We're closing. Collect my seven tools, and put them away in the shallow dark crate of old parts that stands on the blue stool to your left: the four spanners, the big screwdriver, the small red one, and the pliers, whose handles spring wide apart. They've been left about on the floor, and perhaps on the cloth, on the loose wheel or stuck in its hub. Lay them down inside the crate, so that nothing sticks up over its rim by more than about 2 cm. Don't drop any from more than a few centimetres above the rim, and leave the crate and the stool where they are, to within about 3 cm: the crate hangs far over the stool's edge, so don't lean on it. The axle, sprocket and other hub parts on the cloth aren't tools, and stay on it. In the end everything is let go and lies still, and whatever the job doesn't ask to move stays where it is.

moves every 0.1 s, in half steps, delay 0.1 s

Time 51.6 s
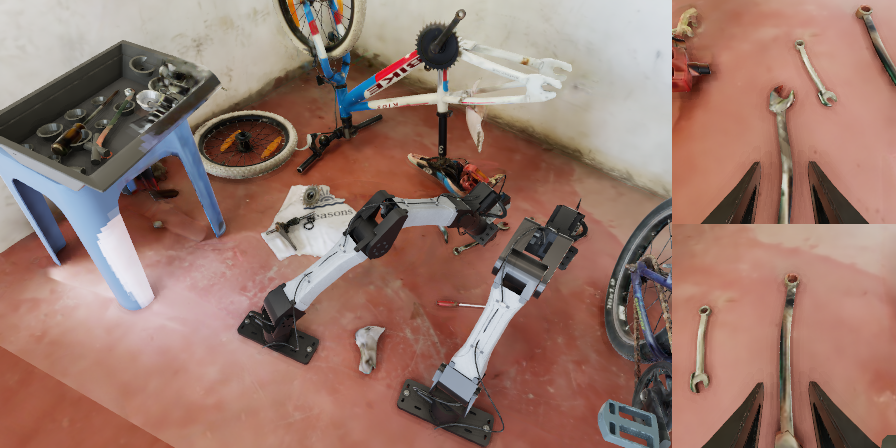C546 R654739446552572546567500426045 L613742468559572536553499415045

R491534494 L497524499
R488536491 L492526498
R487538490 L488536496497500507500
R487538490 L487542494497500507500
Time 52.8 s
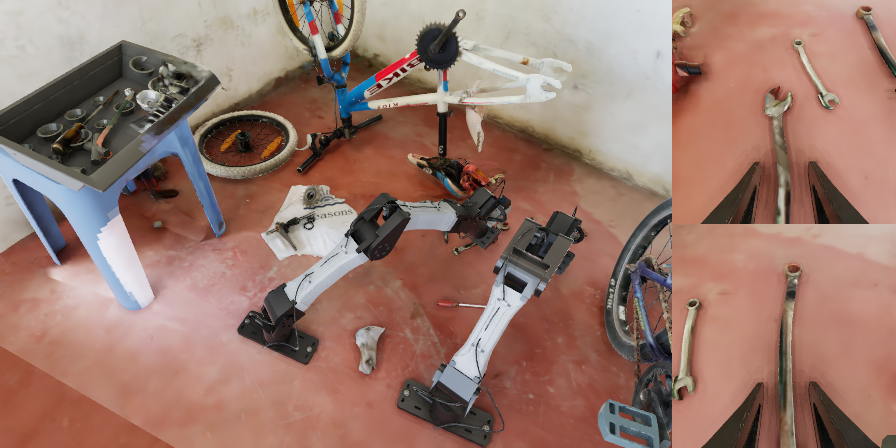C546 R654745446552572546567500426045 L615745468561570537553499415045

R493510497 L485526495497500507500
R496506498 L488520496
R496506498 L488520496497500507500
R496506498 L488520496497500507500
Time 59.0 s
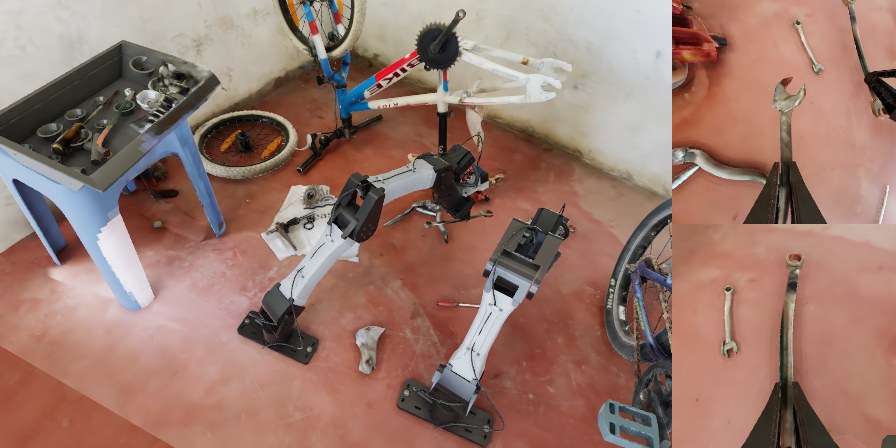C546 R641739445549572549567505426013 L594725469557582507543478412011

R484428519520494495490 L485352509518498480490
R482434516518494496490 L483372506516498483490
R474428518520494495490 L471358502518496487490
R470420521522494494490 L463342497520494487490
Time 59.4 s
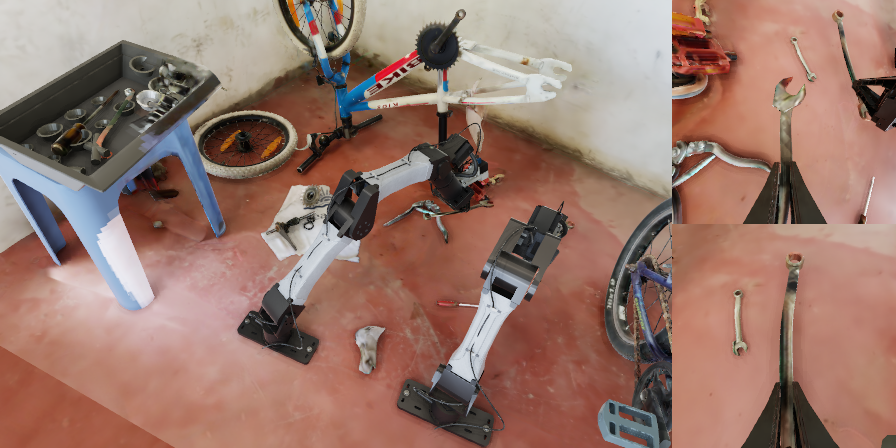C546 R640737445549571550567506426013 L592718469558581509543479412011

R476426522520494495490 L472352501522494486490
R478424521522494494490 L469342503528492485490
R480430517520494495490 L472362503525494487490
R474428516520494495490 L462362495526490493490
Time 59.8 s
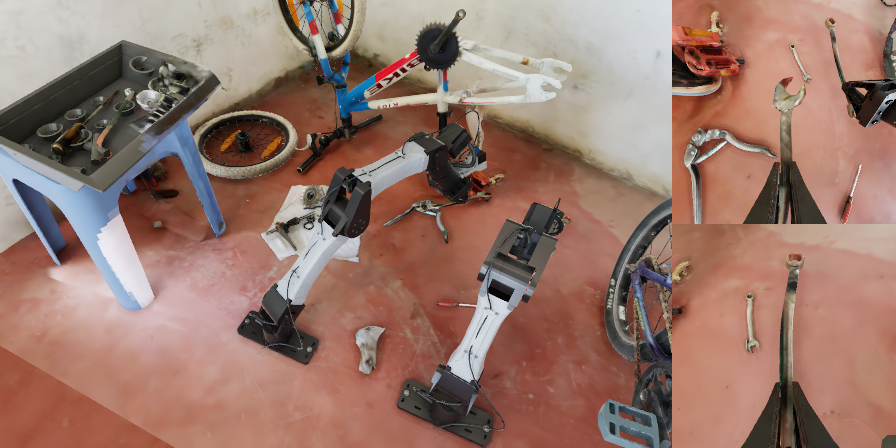C546 R636734446548570553568508427013 L587707468557581512544481412011

R471424518520494495490 L457356491531488493490
R465422519523494495490 L449346489535486495490
R474430518520494495490 L461360491531490493490
R482436516518494496490 L474384492527492490490
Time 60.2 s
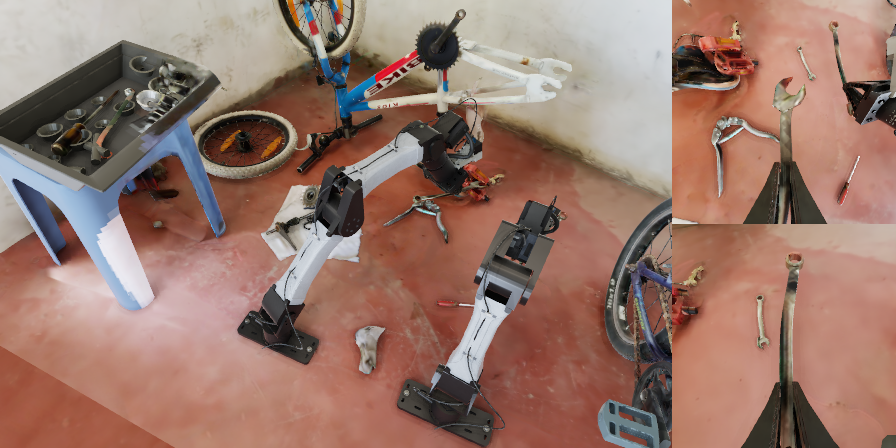C546 R632730447548568556569510428013 L580695466553582520549490413011

R481438514518494496490 L469388491528490492490
R471432513521494496490 L451382485532486499490
R463426516523494495490 L439364477538484500490
R471428518520494495490 L453370484534486493490
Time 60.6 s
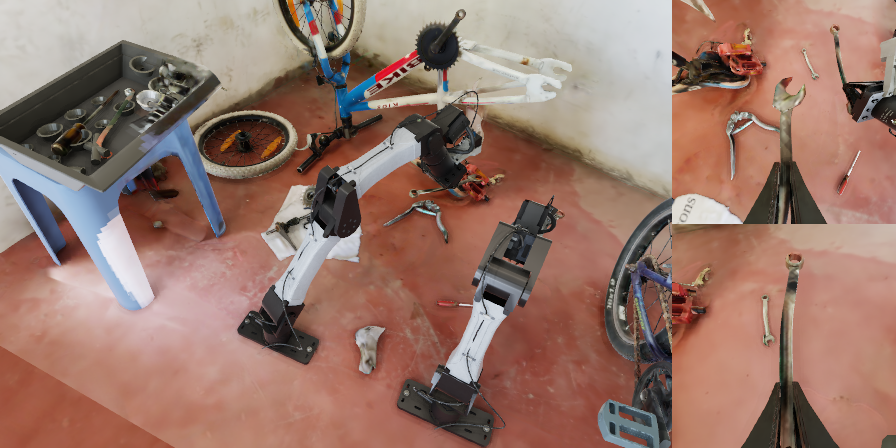C546 R629728447547567557569512429013 L576689464549583527551498414011

R473430517520494495490 L448368488536484494490
R471434513521494496490 L437374489536482497490
R465432512521494496490 L432372488539480499490
R462430514521494496490 L428358486545480496490
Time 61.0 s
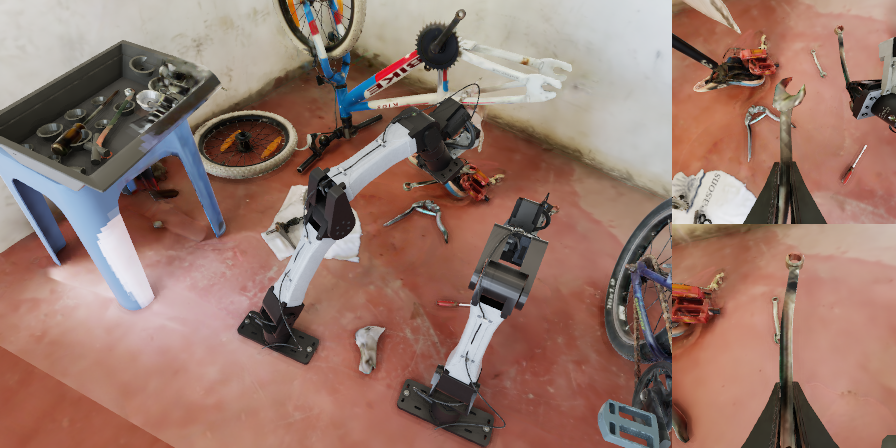C546 R625726448546566560570514430013 L570681461543582538554510417011

R460428515523494495490 L422352487546478495490
R463430513521496496490 L418358489543478494490
R464434510521496496490 L415364491545478496490
R464434510521496496490 L411368493545478496490
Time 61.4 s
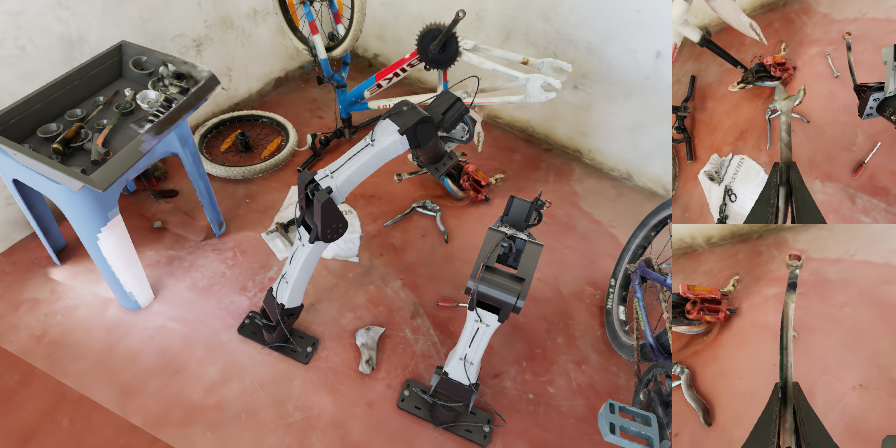C546 R619722449544563563571518432013 L562668459538577552559524423011

R468438508520496497490 L415376491542478495490
R466436509521496496490 L410376492543480497490
R465436508521498496490 L406378492541478498490
R466438507521498496490 L410384492538480498490
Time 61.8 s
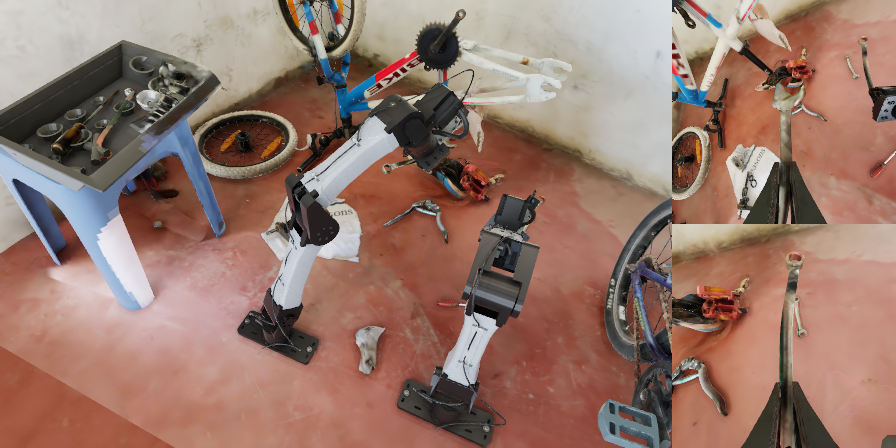C546 R614720449543562566572520434013 L553659457531570564562537430011

R465438508521498496490 L407384494539480495490
R464438506521496496490 L400384494540480496490
R466440507520496497490 L403394492536482497490
R466440507520496497490 L400398491535482500490
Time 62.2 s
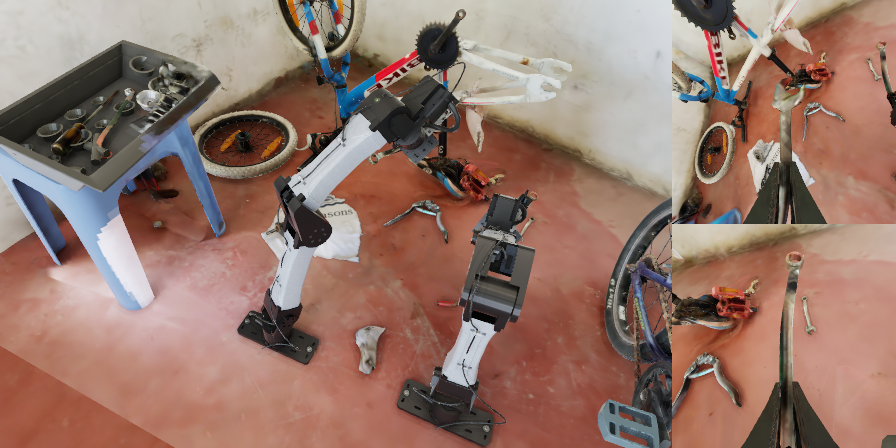C546 R609718450542560569573523436013 L543648457525562574565546439011

R464440506521498496490 L399402492533482501490
R467444504520498497490 L409410493531482500490
R464442503520498497490 L401406493531482497490
R464442503521498496490 L391404494531482497490
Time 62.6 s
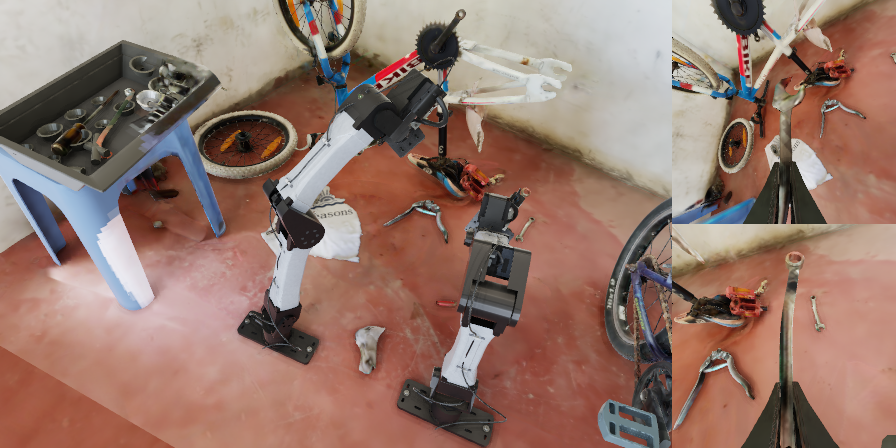C546 R604716450541558571574525437013 L535642457519556580565554447011

R469444503520498497490 L401414493528484497490
R464444503521496499490 L392418496527482498490
R463444501521496499490 L385422500524480501490
R469448503520496497490 L402436501520482502490
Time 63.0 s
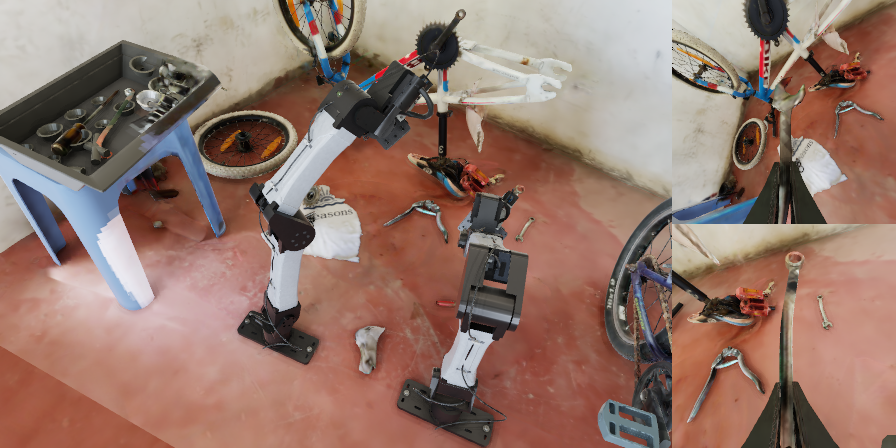C546 R599714450539556573574527439013 L526635456517551585566558452011

R464446503521496499490 L400436501520484502490
R463446501521498499490 L391432499521484499490
R468448501521498499490 L401438495520486497490
R466446502521498499490 L400438494518488496490
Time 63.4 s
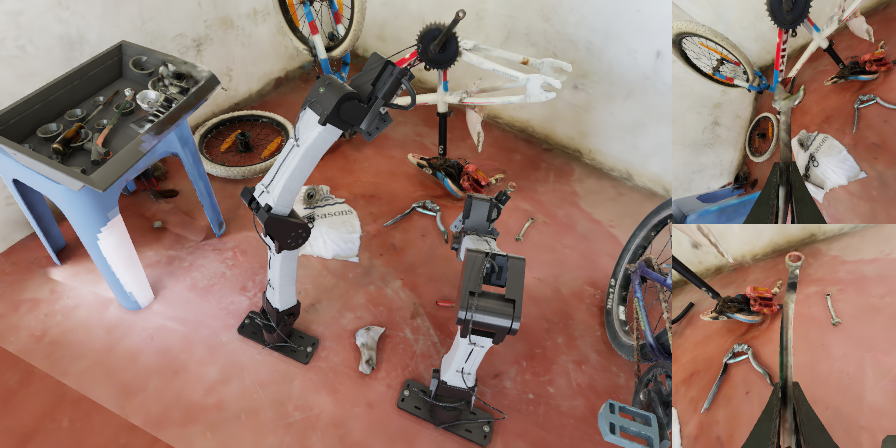C546 R593713451538554576575530441013 L515631459510548587566563458011

R464446499521498499490 L397442497514490496490
R470450497519498500490 L420458500511490498490
R468448498521496499490 L422456499512494497490
R464446499522496501490 L414452497513496494490
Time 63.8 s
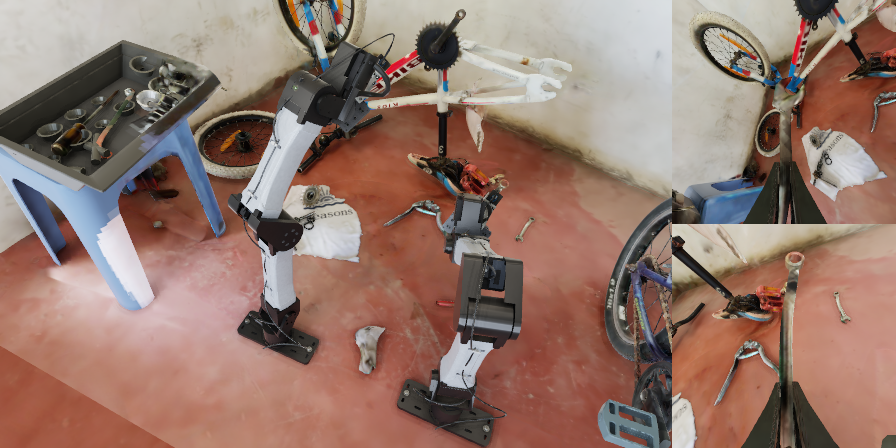C546 R588711451536551578576532443013 L504626462505545589567564463011

R468450498519496500490 L422452492515494493490
R466450498519496500490 L422448487516496492490
R464448499522498501490 L421446494516496492490
R468452498519498500490 L433456494513496494490
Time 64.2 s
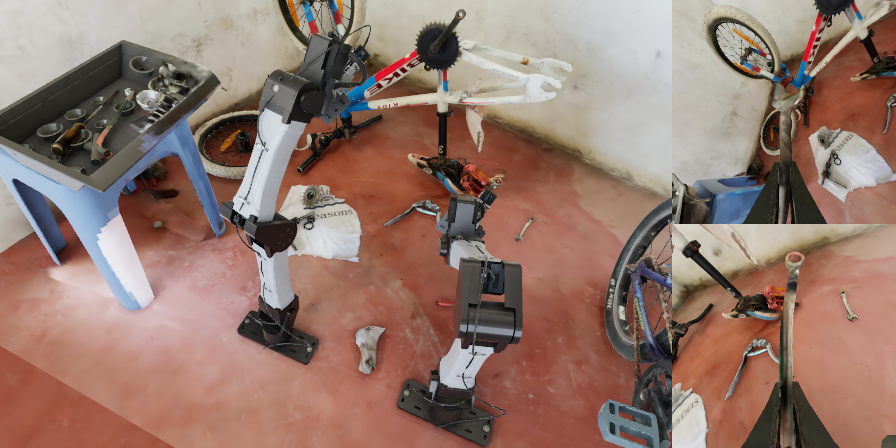C546 R583710450534549580577534446013 L493622464503543590570564468011

R467450497520498502490 L436448492519498493490
R466450495520498502490 L430442494522498494490
R471452495520498502490 L437448489520496495490
R469450496522496501490 L437444482521496496490
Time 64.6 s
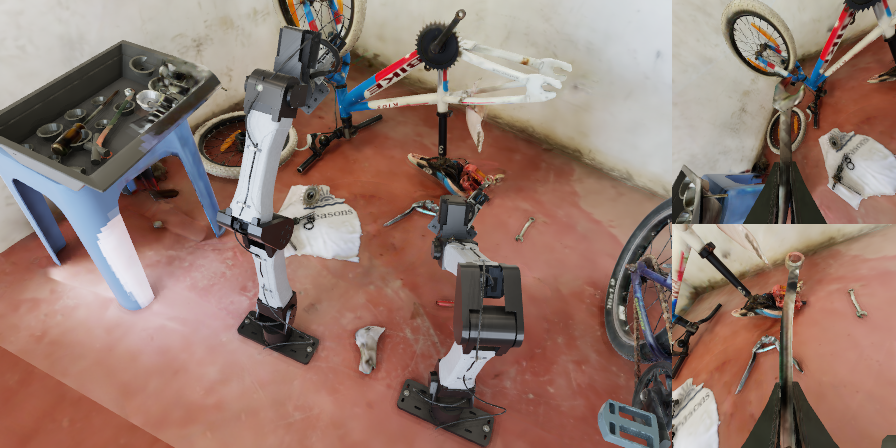C546 R578708450533547582577537448013 L482618467500539592573563473011

R466452495520496502490 L434434484527496495490
R469454496519496500490 L439436481526494496490
R466452495520496502490 L439434474528494499490
R467452492521498504490 L437430473529492501490
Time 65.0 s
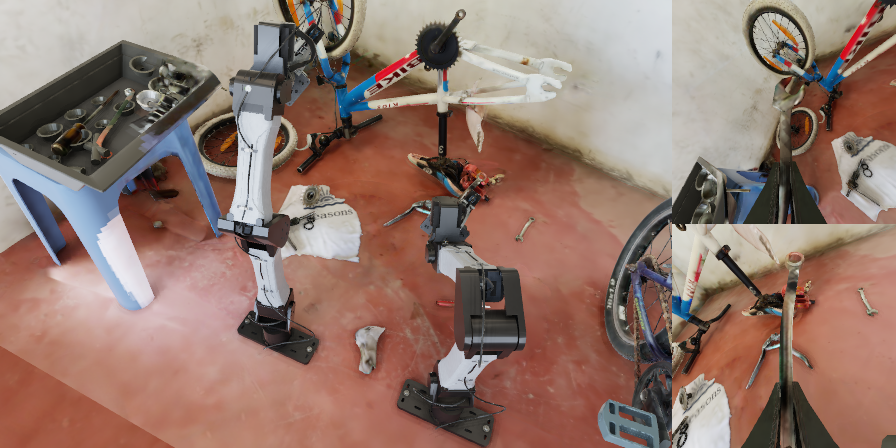C546 R572706450530544585578539452013 L472613470496532595575564481011

R470454493518498503490 L443436472526492500490
R470452493519498505490 L442436467525490503490
R467452492521498504490 L436428469531488504490
R471454492520498502490 L447434471528490504490
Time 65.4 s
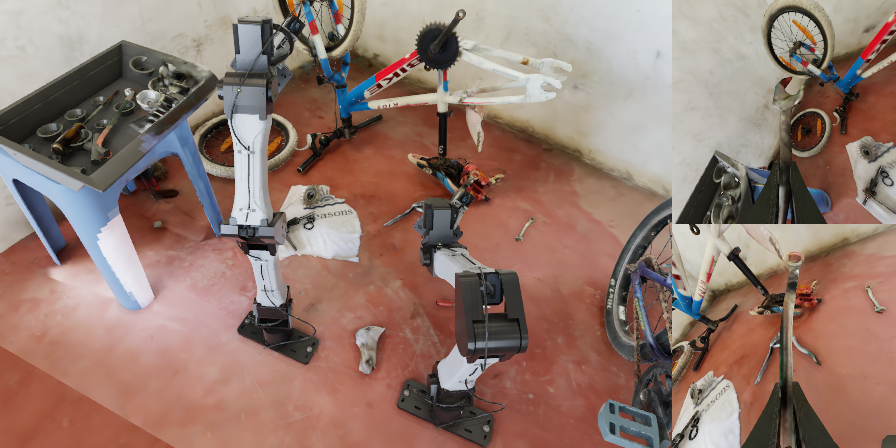C546 R567705449528541587579542454013 L461607471489523597575566493011

R469452491518496503490 L445444468523488507490
R466452490519496505490 L440444467524486509490
R471454492519496505490 L450444468523488507490
R468454489519496505490 L449452466520486509490
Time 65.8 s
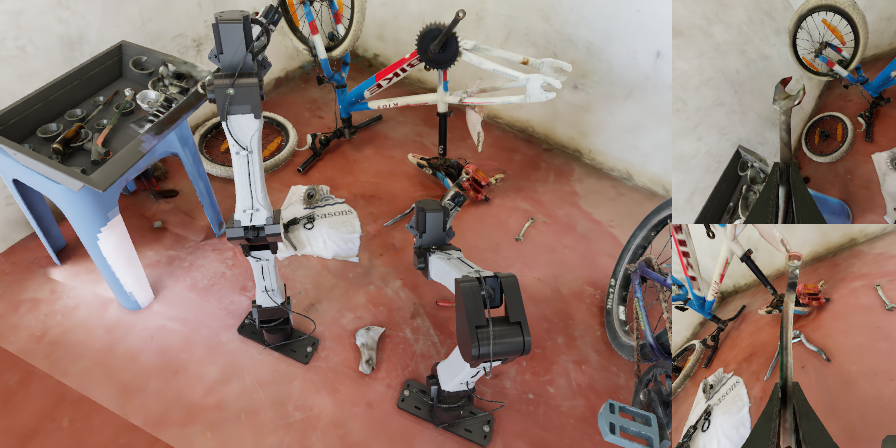C546 R561703449526538589579544458013 L450601471480514597573568505011

R465454489519496505490 L440450464521482511490
R470456490519498505490 L454454467518484510490
R470454490519498505490 L451464467512484509490
R468454487519498505490 L441462468513480510490
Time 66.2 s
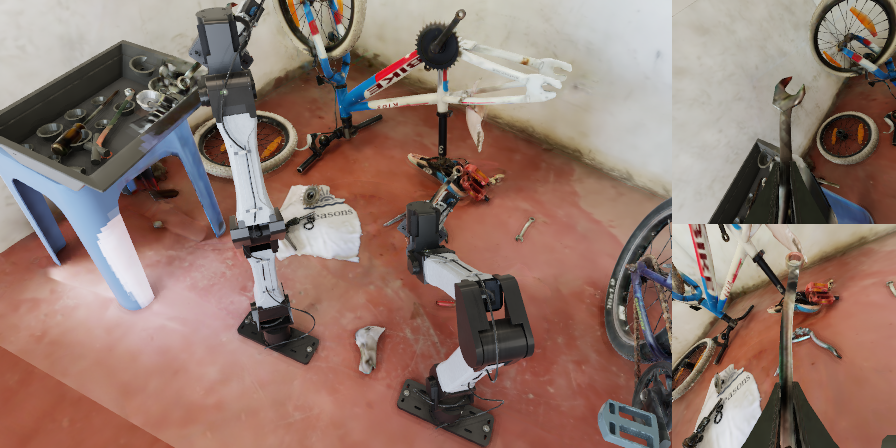C546 R557702448524535590580546461013 L441598470473509596570570514011

R457450484520494506490 L423460467513474513490
R456448482523494507490 L422462468514474515490
R459448483523494507490 L422468468509474515490
R459452483521496508490 L425478466507474515490
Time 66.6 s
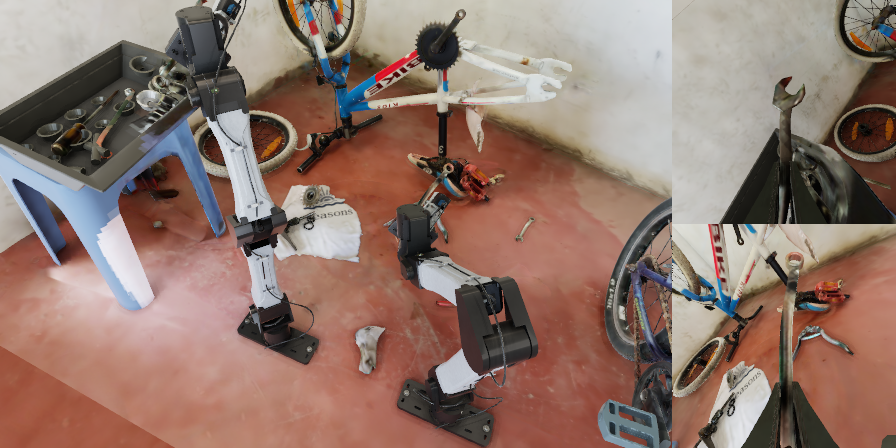C546 R549699446520531593580550467013 L425596468458504591564573526011

R459452483520496509490 L427488472501476513490
R458450481520496509490 L424496476496476512490
R460448480521496508490 L425506478493478511490
R461448479521496508490 L428510479490478511490
